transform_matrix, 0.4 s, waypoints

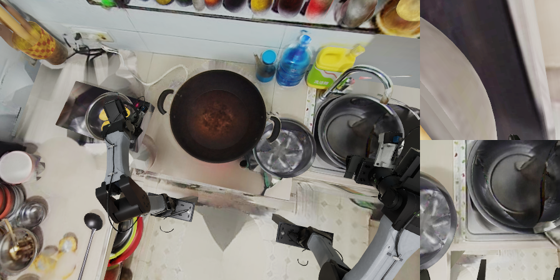R 280 -329 313, 50 -1 -87, 0 -100 1, 92. L 281 499 102, 15 37 -92, -38 -84 -40, 30. Camera 131 29 1042, 17 13 -98, 20 -97 -10
right matrix: 0.868 -0.003 0.496 0.280 0.001 -1.000 -0.008 -0.329 0.496 0.007 -0.868 0.313; gripper: 0.092
left matrix: 0.914 -0.378 0.146 0.281 -0.405 -0.836 0.370 0.499 -0.018 -0.398 -0.917 0.102; gripper: 0.030

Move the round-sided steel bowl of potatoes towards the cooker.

right matrix: 0.868 -0.003 0.497 0.280 0.002 -1.000 -0.008 -0.329 0.497 0.007 -0.868 0.313
left matrix: 0.915 -0.372 0.154 0.281 -0.403 -0.845 0.351 0.497 0.000 -0.383 -0.924 0.100; gripper: 0.026
